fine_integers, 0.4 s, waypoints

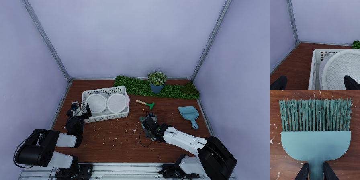R 220 -152 52, 46 4 -88, 12 -99 1, 27. L 347 323 146, 97 22 -6, 22 -97 -3, 93. Camera -129 -53 884, 64 1 -77, 1 -100 -1
22023,-15153,5202,-30289,-1832,-7507,2735,34688,32301,14612,-21592,-2141,-20280,9320

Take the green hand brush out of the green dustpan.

18685,-1888,5313,-30294,-306,-8543,1680,34689,32301,14615,-21591,-2141,-20281,9320
